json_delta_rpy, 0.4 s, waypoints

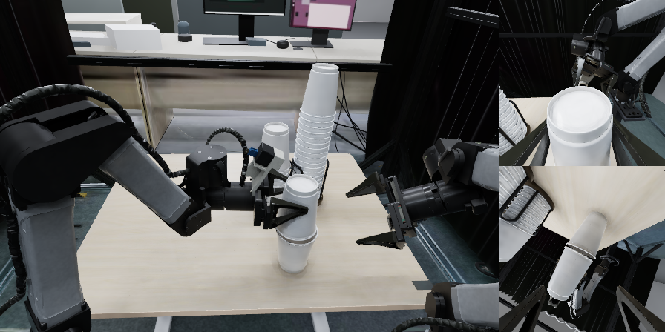R 185 -196 170, 24 82 -52, -89 -2 -45, 92. L 216 -84 193, -2 -100 -3, -100 2 0, 71. Camera -236 35 571, 83 -4 -56, -4 -100 2

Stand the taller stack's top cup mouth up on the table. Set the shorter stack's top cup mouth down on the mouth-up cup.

{"right": {"position": {"x": -8.0, "y": -6.4, "z": 5.8}, "rotation": {"roll": -2.3, "pitch": -2.4, "yaw": -1.3}, "grip": 1.00}, "left": {"position": {"x": 0.1, "y": -4.3, "z": -0.5}, "rotation": {"roll": -0.6, "pitch": 0.3, "yaw": -0.2}, "grip": 0.74}}
